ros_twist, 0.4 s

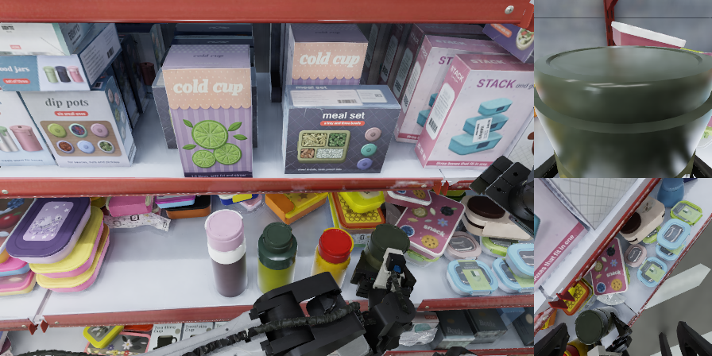R 268 -414 360, 57 -37 -74, -73 -64 -25, 93. L 338 -288 94, 96 -27 -2, -27 -96 -2, 85. Camera -86 3 757, 73 -3 -68, -3 -100 1

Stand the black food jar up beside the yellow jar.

right_twist: {linear: {x: 0.000, y: 0.000, z: 0.000}, angular: {x: 0.00, y: 0.00, z: 0.00}}
right_gripper: {position: 0.093}
left_twist: {linear: {x: 0.001, y: 0.001, z: -0.038}, angular: {x: 0.03, y: 0.01, z: -0.02}}
left_gripper: {position: 0.064}
